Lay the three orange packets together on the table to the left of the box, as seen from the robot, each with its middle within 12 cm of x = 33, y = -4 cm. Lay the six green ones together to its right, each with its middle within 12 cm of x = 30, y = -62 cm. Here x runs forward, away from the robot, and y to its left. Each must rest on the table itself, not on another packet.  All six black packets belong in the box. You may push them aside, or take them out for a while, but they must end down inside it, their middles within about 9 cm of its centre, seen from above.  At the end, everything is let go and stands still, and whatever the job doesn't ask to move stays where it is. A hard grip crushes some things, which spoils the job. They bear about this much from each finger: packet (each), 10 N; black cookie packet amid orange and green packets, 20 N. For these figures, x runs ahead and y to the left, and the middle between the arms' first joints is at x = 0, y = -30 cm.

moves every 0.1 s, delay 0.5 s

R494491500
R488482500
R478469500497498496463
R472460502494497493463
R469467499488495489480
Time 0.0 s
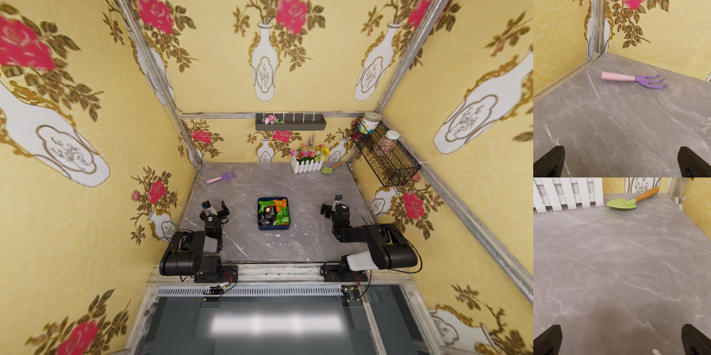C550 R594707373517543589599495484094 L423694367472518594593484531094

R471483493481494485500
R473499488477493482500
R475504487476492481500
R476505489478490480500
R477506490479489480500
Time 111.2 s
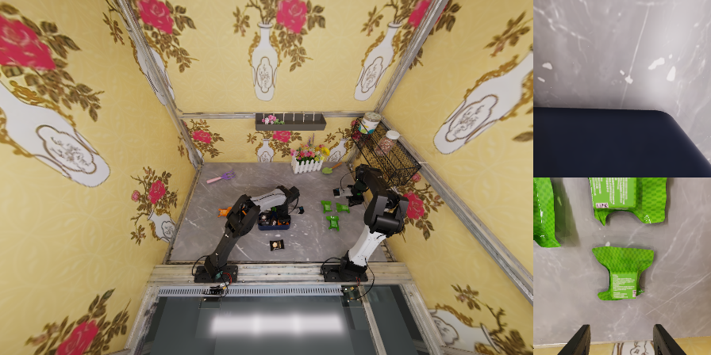C550 R616700372499600498511502599048 L520719351507599487515486402031

hold
L500495500501500499500
L500491500
L500484500502500497500
L500477500503500496500
L501468501505499494500
L502459502506499492500
L504450503508499490500
L505444504509499488500
L504442504509499488500
L503442503509499488500
L502456502506499491500
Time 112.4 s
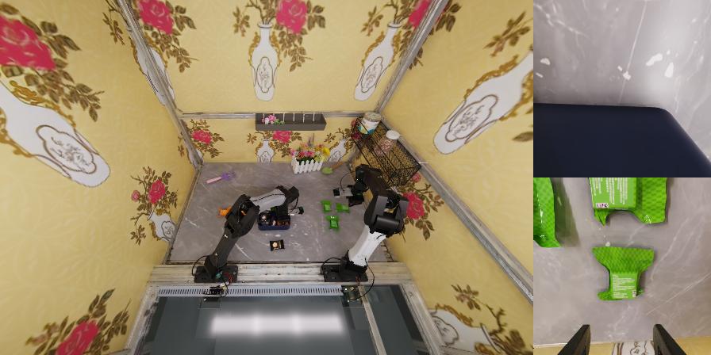C550 R616700372499600498511502599049 L519717350508599488515487402030

L502469501504499493500
L501479500502499495500
L501483500502499496500
L501482500502499496500
L502482500502499496500
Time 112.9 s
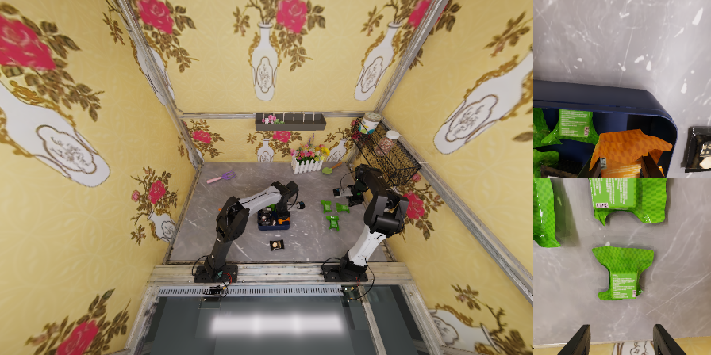C550 R616700372499600498511502599049 L520702351518598497514495401030

L502483501502499496500
L502486501502500496500
L502492501
L502497501
hold
hold
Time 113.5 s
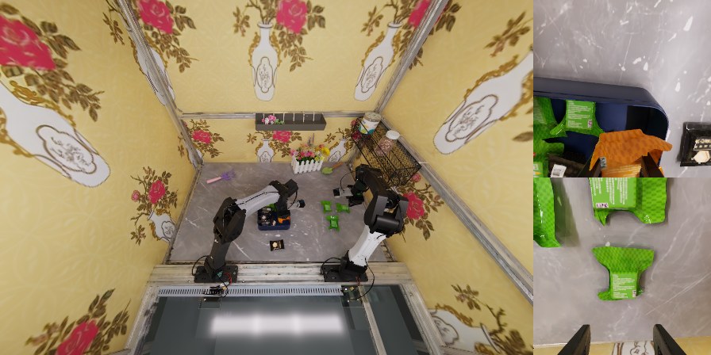C550 R616700372499600498511502599049 L520699350520598498515495401030

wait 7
L491495500
L481489499500500501500
L467485498
L456482496500500502500
L456484493500501503500
L455489491499502504500
L454495490499503505500
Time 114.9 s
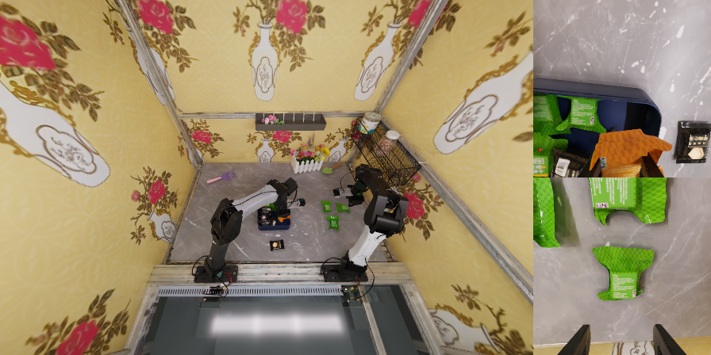C550 R616700372499600498511502599049 L520696351523597499515496401030

L449499490498502506500
L462499492499502504500
L462499492499503504500
L460501491500503505500
L451504490499503506500
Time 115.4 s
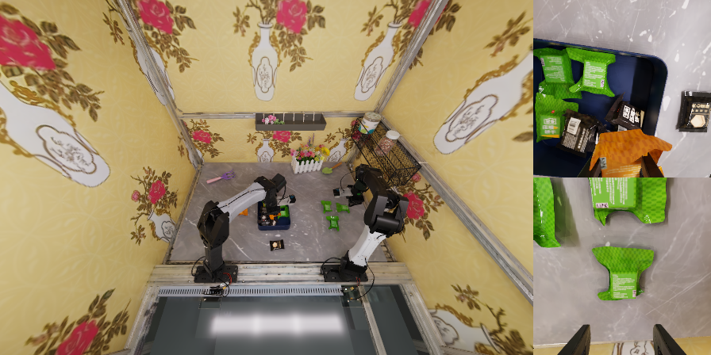C550 R616700372499600498511502599049 L505690351522598501517497401030

L461502492499502505500
L462502493500503505500
L460504492499503505500
L451506490499503506500
L461504492499502505500
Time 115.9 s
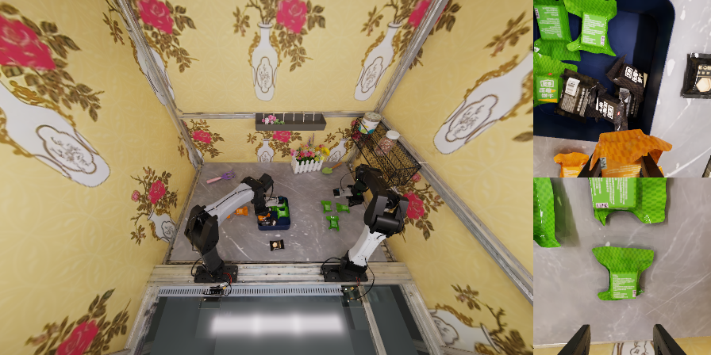C550 R616700372499600498511502599049 L490689349519598500517497402030

L462505491499503505500
L460507490499504505500
L453509488498504506500
L463506491499503505500
R494496499 L466511490499504505500
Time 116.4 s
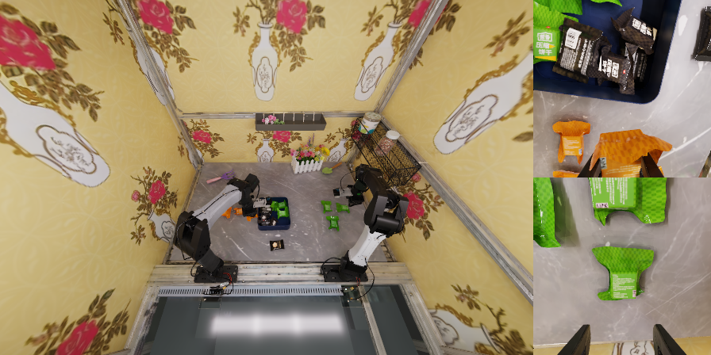C550 R616700372499600498511502599049 L475690349517599501519498402030

R489492498 L465518489498504505500
R484488497 L458524488498504505500
R475484496500499500495 L460530493499503505500
R469480495501499500495 L468535495500504505500
R465477494 L474539496501505505500
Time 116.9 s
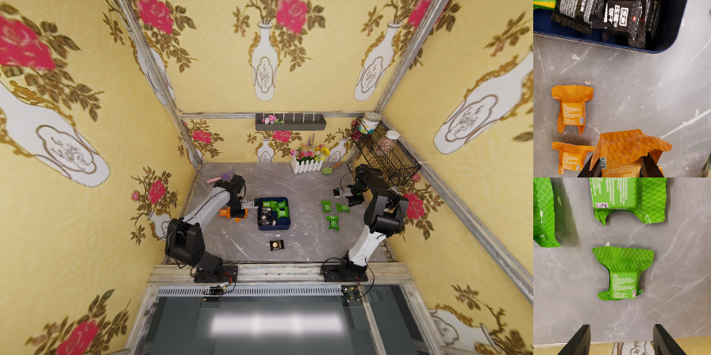C550 R616700372499600498511502599049 L461692347514599502518499402030

R461477493502500500500 L481536498501504504500
R457480491 L486533500501504503500
R457484490501501500500 L491529501501503502500
R456488489501501500500 L493527500500502502500
R456491488500501500500 L494524498499502502500
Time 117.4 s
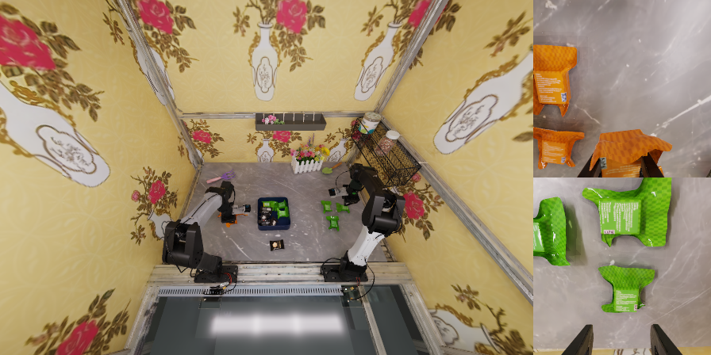C550 R607699372499600497508503600044 L449703345510599499518498402030

R457494487 L494521497498501502500
R457494488500501500500 L494518496498501503500
R458494488 L494516494497501503500
R459494488500501500500 L494514493497501503500
R459494488 L495512492496501502520
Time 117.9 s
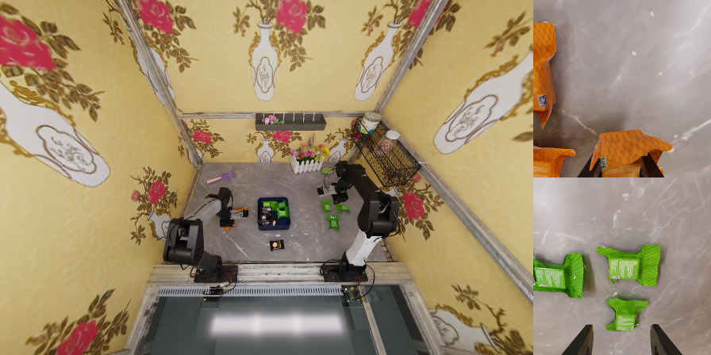C550 R589694372500600498504502600044 L446713345510599502516501401030

R458494490501501500500 L495511491496501502520
R459494492 L495509491496501502511
R458495494501501500500 L495509490495501502500
R458497495 L495508490495500502500
R458500494499501500500 L495508490495500502500
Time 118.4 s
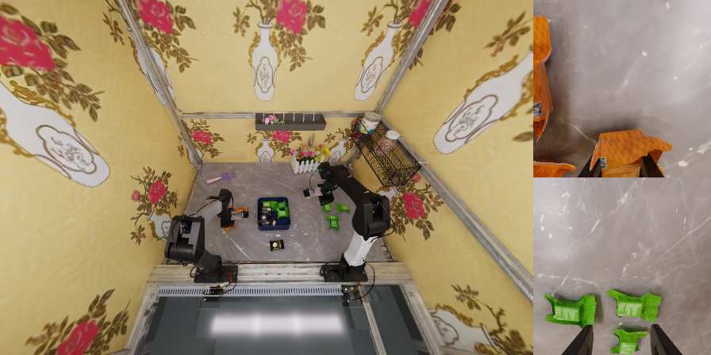C550 R571694369500600498500502600044 L446716347509599504516503401038

R458501493 L496501490495500502500
R458500493499501499500 L497492493497501501500
R459500494499501499500 L499486496
R459503493 L498476498
R460506493499501499500 L498468501
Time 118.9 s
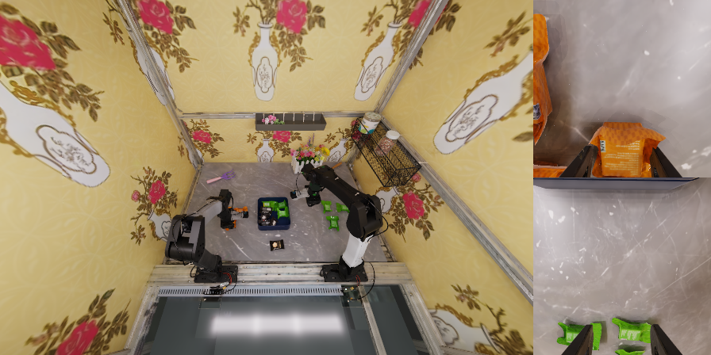C550 R553693368499600500497500600044 L445717346509600503515502401049

R461508493 L497464501
R464515494 L489464496
R468521495499502499500 L483468491
R473524496 L480471488
R478519500 L485476490
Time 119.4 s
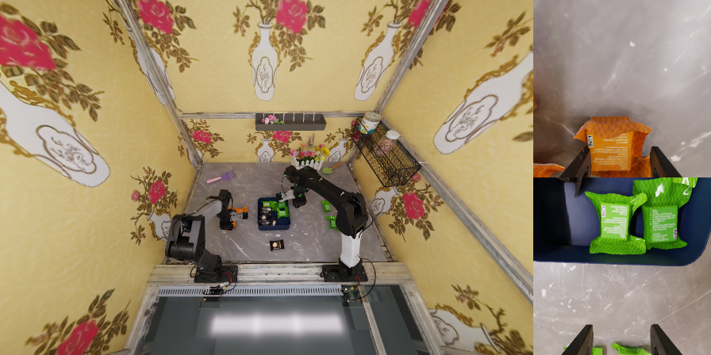C550 R533694366499600499494501600044 L444713345508600501515500401049

R485509503 L486482491
R491502504502501502500 L486486492
R494499504502501502500 L485488492
R496499503 L487488494
R496499502 L490488496
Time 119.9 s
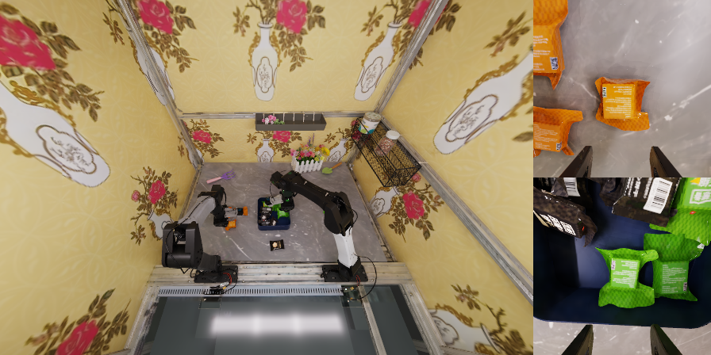C550 R523702363502600496493504600044 L438704344508600501517500401049

R496499502 L492489497
R497500502 L493489497
R498501501 L492489498
L492488498
L495489499
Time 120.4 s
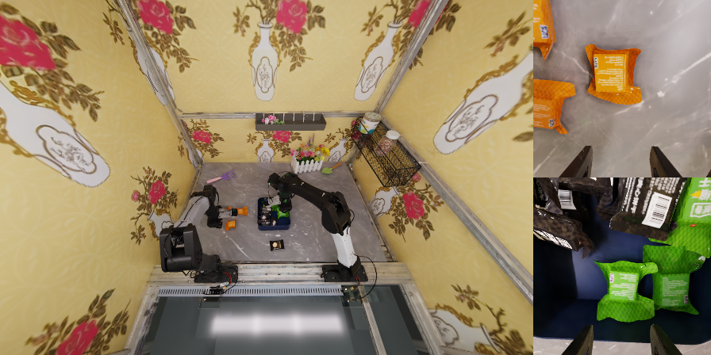C550 R521702363501600497494503600044 L432702342508600500516498401049

L498490500
L500490500
L500491500
L500491500
L500491500
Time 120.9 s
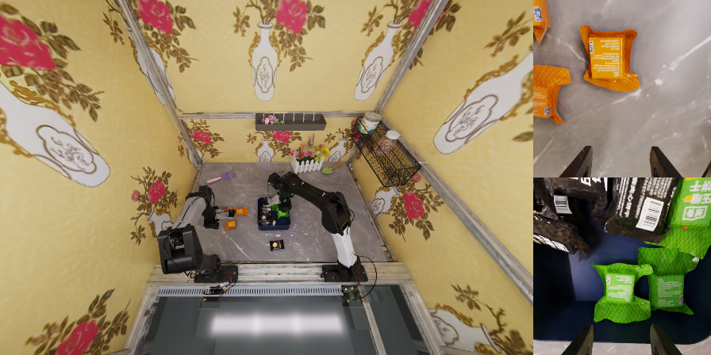C550 R521702364500600499495501600044 L429702341508600499516498401049

L500492500
L500495500
hold
hold
hold
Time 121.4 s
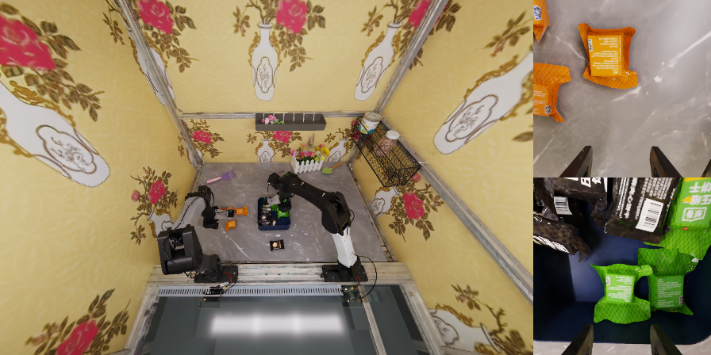C550 R521702364500600499495501600044 L429701341508600500514499401049

hold
hold
R500503499
R500506499
R500508499500501500500
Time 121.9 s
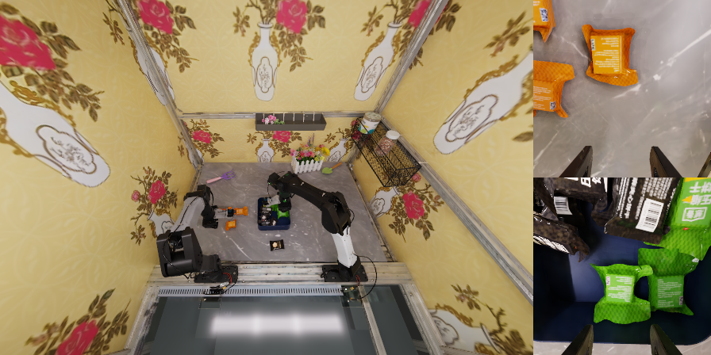C550 R521702364500600499495501600044 L429699340508600501514500401049

R500510498
R499510499
R499508499500502500500
R499508500
R500510500
R500509499
R500510499500502500500
R499510499
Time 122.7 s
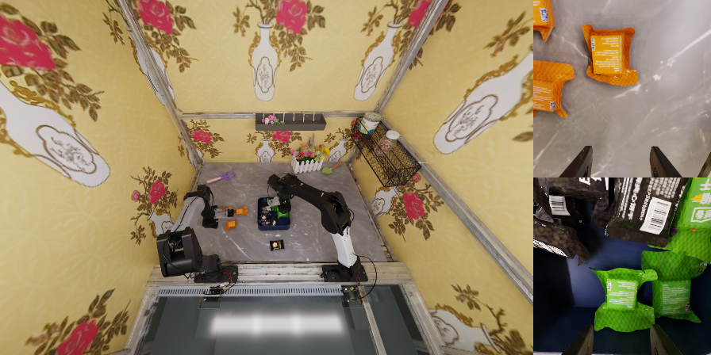C550 R520705364500600498495502600044 L429699340508600501514500401049

R499509500
R499509500
R500509500
R500509499500502500500
R500509500
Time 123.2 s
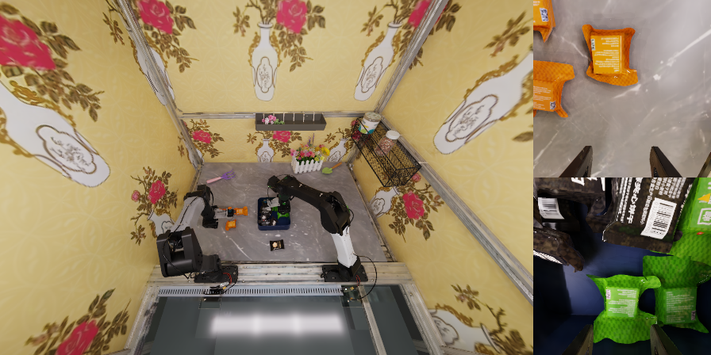C550 R520708363500600498497502600044 L429699340508600501514500401049

R499510500
R500509500
R500510499
R500510499
R500509499
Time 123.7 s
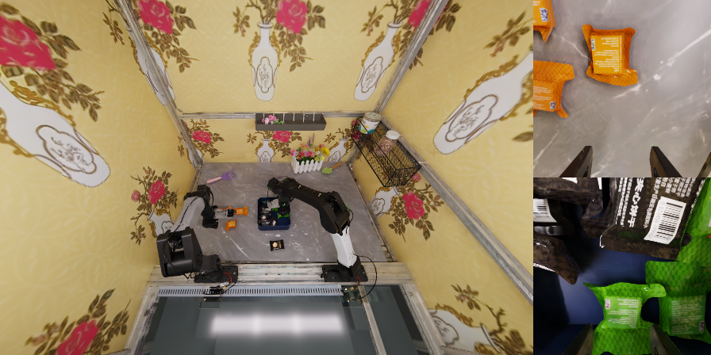C550 R520711363500600499498501600044 L429699340508600501514500401049

R500509500
R500509500
R500509500
R501508500
R501507500
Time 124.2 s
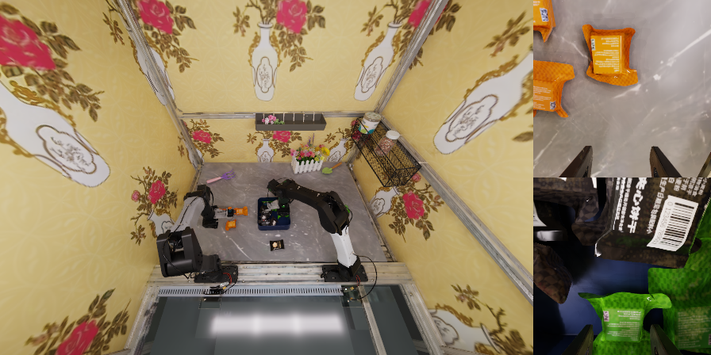C550 R520715363500600498499502600044 L429699340508600501514500401049

R501507499
R501506500
R501506499
R501504500
R501503499
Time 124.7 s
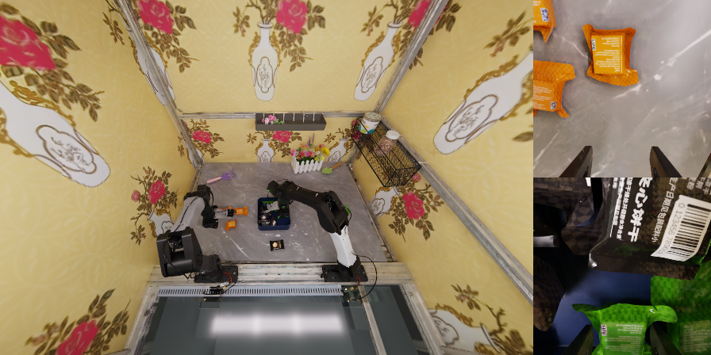C550 R520717363500600499499501600044 L429699340508600501514500401049

R501502499500501500495
R501502499500501500495
R501502499500501500495
R500500500500500500495
R500499500500500500495
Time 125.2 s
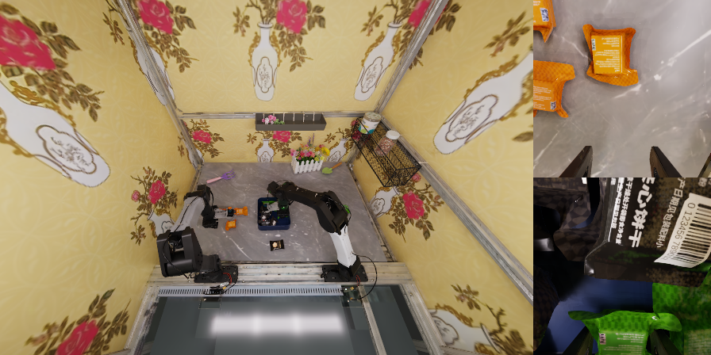C550 R520718363500600499499501600044 L429699340508600501514500401049

R500499500500500500495
R500499500500500500495
hold
hold
hold
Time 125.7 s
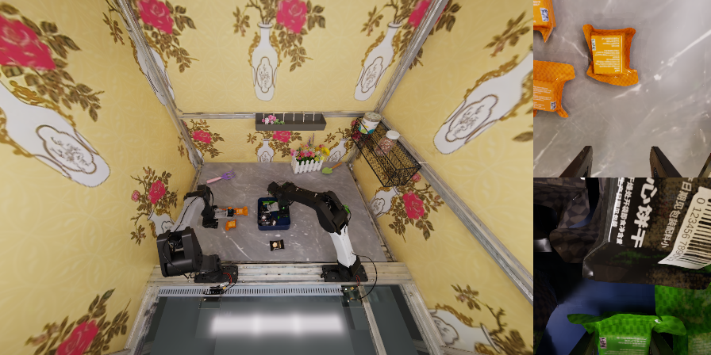C550 R520719363500600499499501600035 L429699340508600501514500401049

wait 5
R500495500501500501500
R500490500
R500483500503500503500
R500476501504500504500
R499467501506500506500
R499459502508500507500
R499453501509500508500
R500452501509500509500
R500452500509500509500
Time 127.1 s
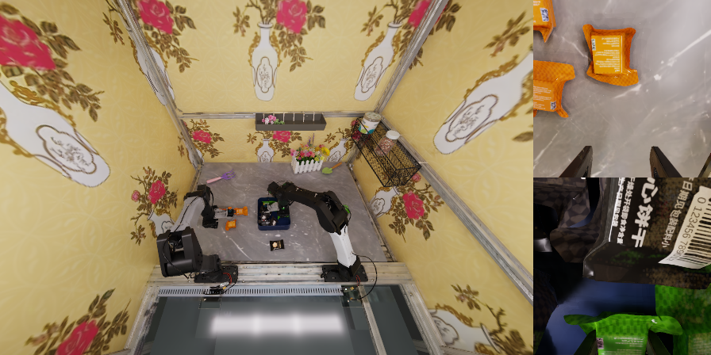C550 R520719363500600499499501600031 L429699340508600501514500401049

R501452500510500509500
R501464500507500507500
R501476500505500504500
R501487500503500502500
R501491500
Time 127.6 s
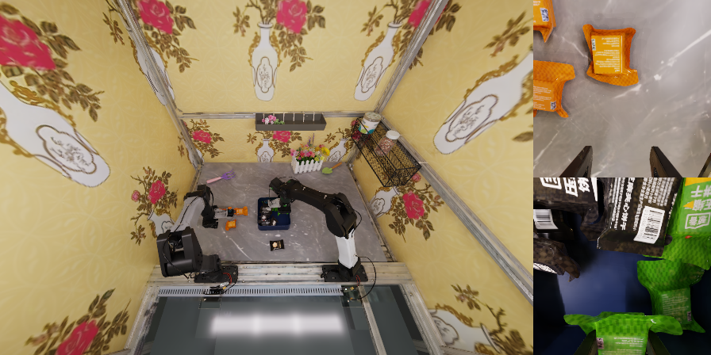C550 R520705364492599508500492600031 L429699340508600501514500401049

R500491500
R500491501
R500491501
R500492501
R500494500
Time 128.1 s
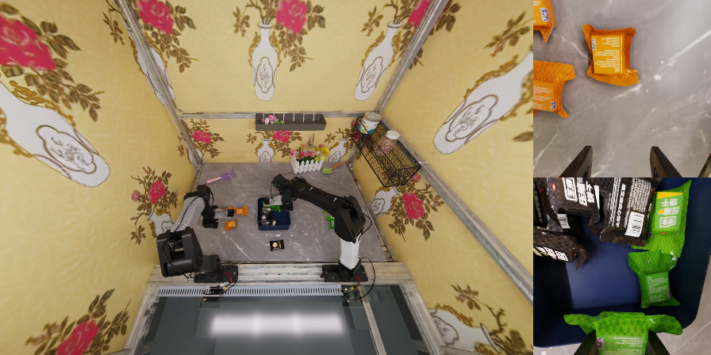C550 R520698363488599512500488599031 L429699340508600501514500401049

R500497501
hold
hold
hold
hold
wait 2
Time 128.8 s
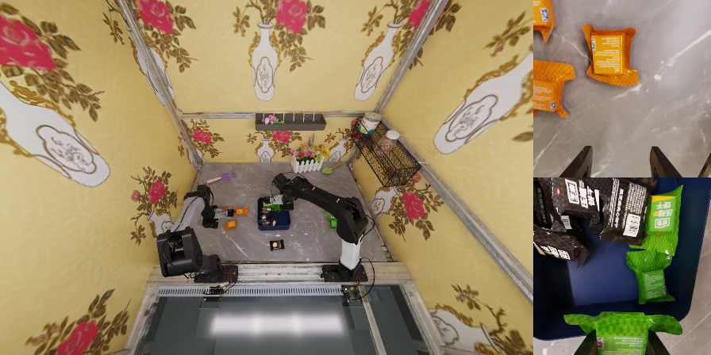C550 R520696363486598514500486599031 L429699340508600501514500401049

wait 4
R510495499
R520489497499500500500
R534486495498501499500
R544481494
R545483492
R545488489496499498500
R544493488495498498500
R545497487494498498500
R534499487495497499500
R533499486495497500500
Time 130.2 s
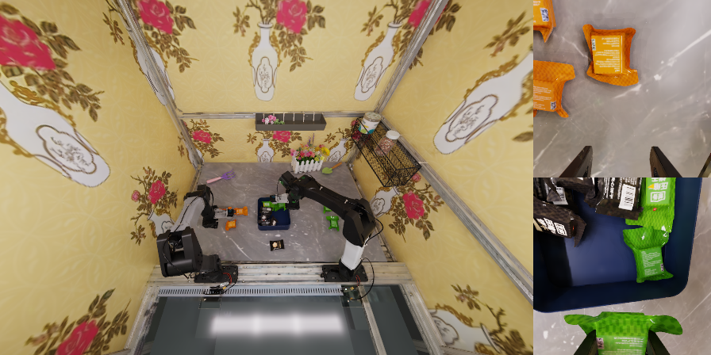C550 R531692363487598515504485599031 L429699340508600501514500401049

R535499486495497500500
R541501485495497500500
R533500488496497500500
R532500487495497500500
R533502487495497500500
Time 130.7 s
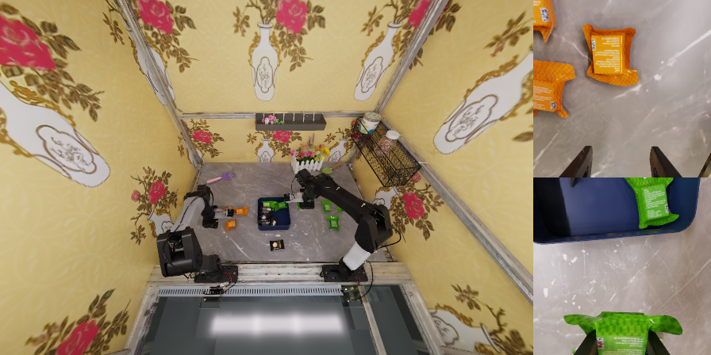C550 R547690362491599513505487599031 L429699340508600501514500401049

R540503485494497500500
R532502487495497500500
R531501486495496500500
R532502486495496500500
R539503484494497500500
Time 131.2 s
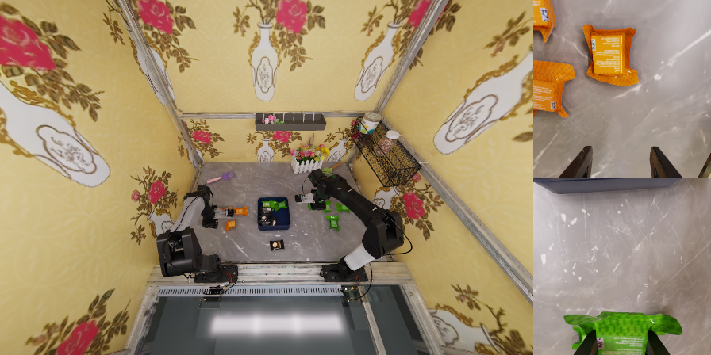C550 R562690360492599511506490599031 L429699340508600501514500401049

R531502486494497500500
R530502485494496500500
R532504484494496500500
R540505483494497500500
R531504484495497500500
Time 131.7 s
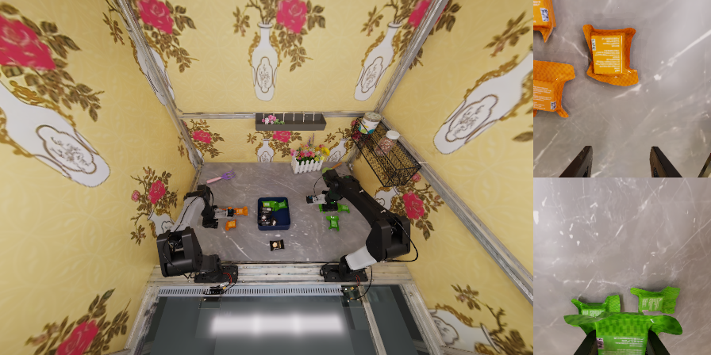C550 R578691358495600508509492599031 L429699340508600501514500401049

R528508485495496500500
R528514485495496500500
R535518486495497500500
R528515490496497500500
R522522493497496500500
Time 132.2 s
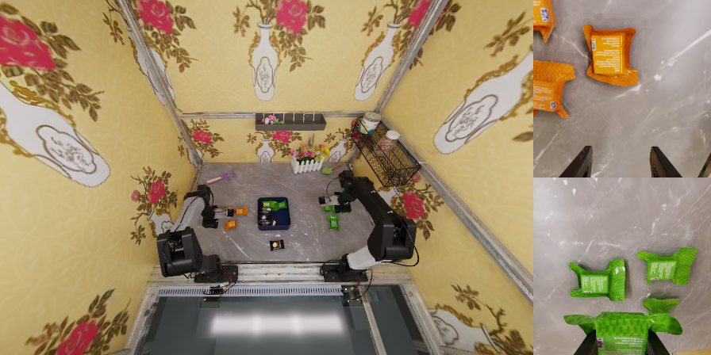C550 R594692356497600505511495599031 L429699340508600501514500401049

R519533493496496500500
R520541492495497500500
R517534495495498499500
R511529498497497499500
R507526499498497500500
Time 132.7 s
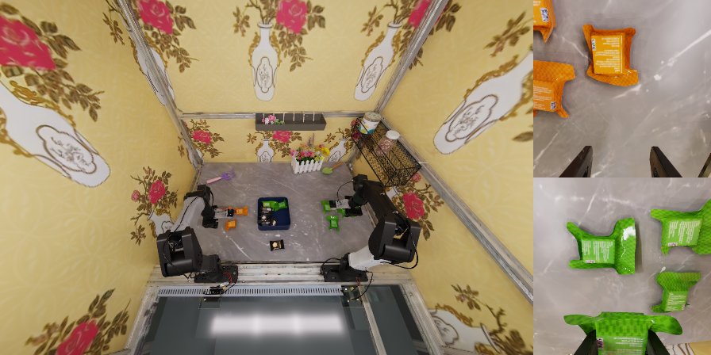C550 R605696352498600504511497599031 L429699340508600501514500401049

R505527497498498500500
R504525496497499501500
R503521496497499501500
R503518496497499501500
R502517495497499501500
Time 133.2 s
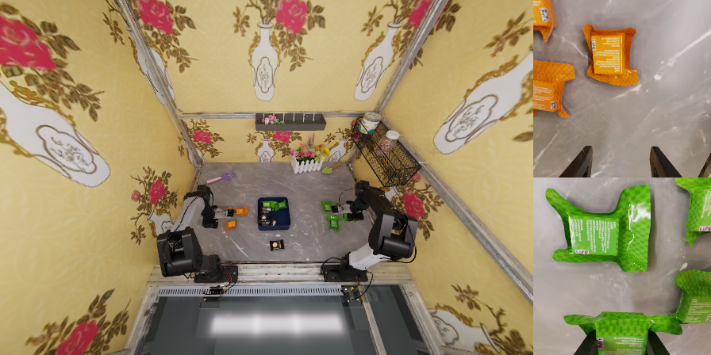C550 R610708351499600501510499600031 L429699341508600501514500401049

R502516493496499501500
R501516493496499501500
R501516493496499501500
R501514492496499501500
R501511492495499501518
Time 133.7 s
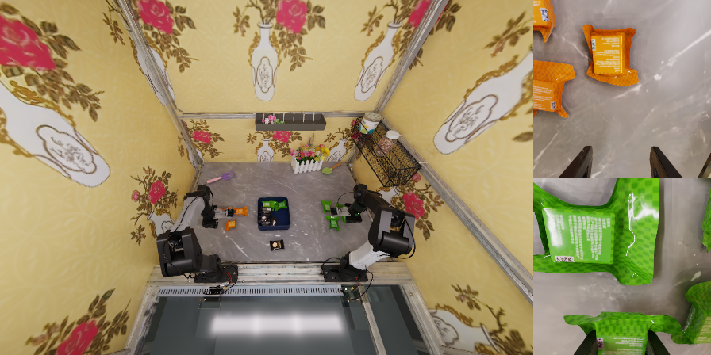C550 R611714352500600502509498600031 L429699341508600501514500401049

R500508492495499501518
R500507491495499502510
R499507491495499502500
R499507492496499502500
R499506492496499502500
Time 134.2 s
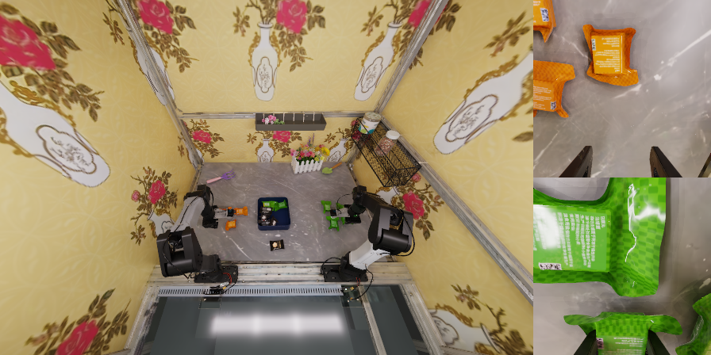C550 R612717352500600502509498600038 L429699341508600501514500401049

R498504493497500501500
R498502495
R498501496
R498500497
R499500498
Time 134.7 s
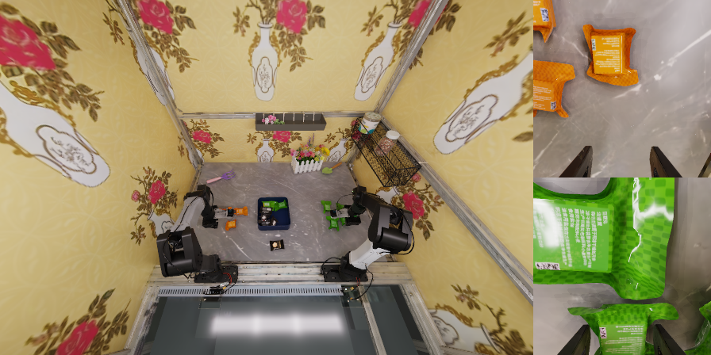C550 R612719351500600500509500600048 L429699341508600501514500401049

hold
hold
hold
R496489501
R493479502
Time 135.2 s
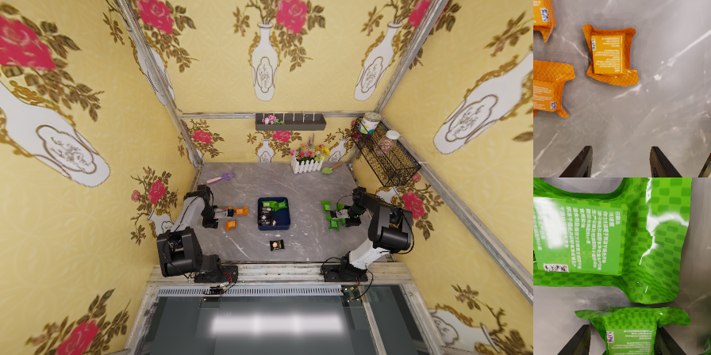C550 R612719350499600498508502600048 L429699341508600501514500401049

R489461504501500500474
R485445509503500500474
R475435511505500500486
R465434509505500501494
R458450505503501502500
R456464504502502503500
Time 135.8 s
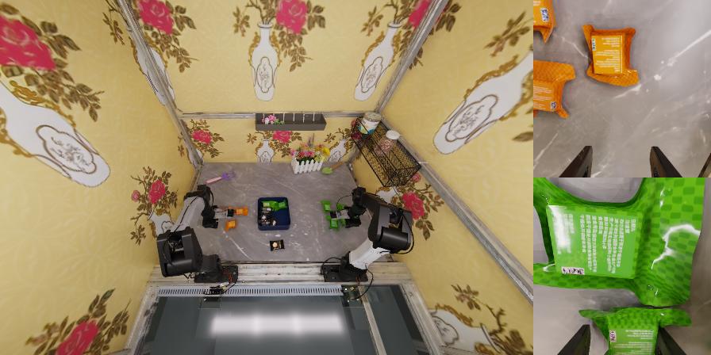C550 R610717349498600495508505600037 L429699341508600501514500401049

R456474504502503503500
R456480508503504503500
R455483512505504503500
R454488514506504504500
R453491515505504504500
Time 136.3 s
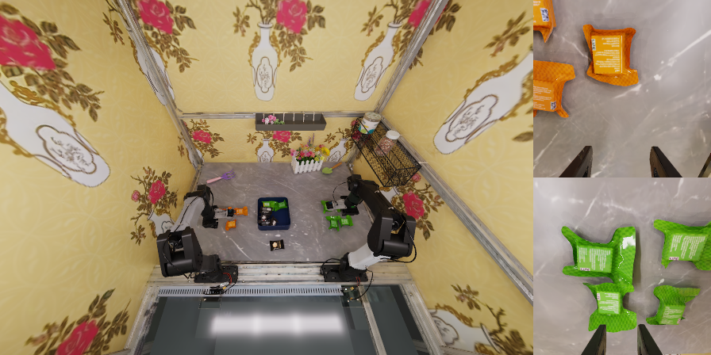C550 R598697354499600500504500600023 L429699341508600501514500401049

R453493517505504504500
R452494519506504504500
R452493519507504505500
R451493521508504505500
R451492522508503505500
